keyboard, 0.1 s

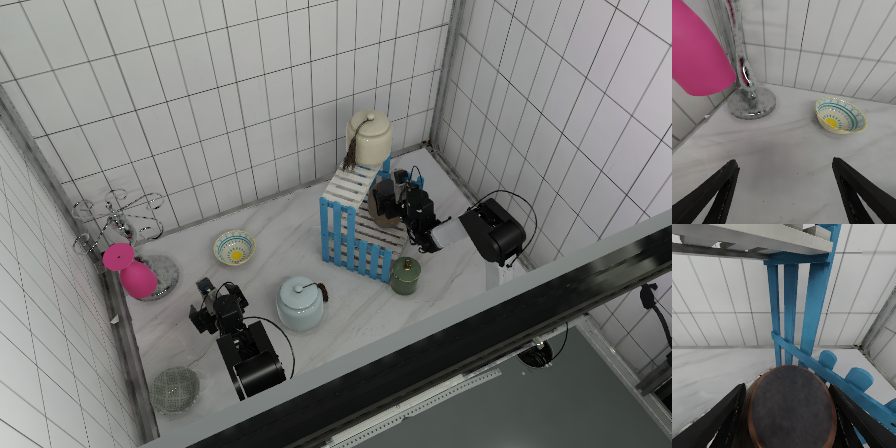R 152 1173 1054, -40 16 90, 91 0 41, 85. L -331 1222 715, -53 34 78, 80 -10 59, 93. Camera 1333, 0 79 62, 100 0 0

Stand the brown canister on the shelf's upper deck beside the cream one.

R> d1 r1 x17
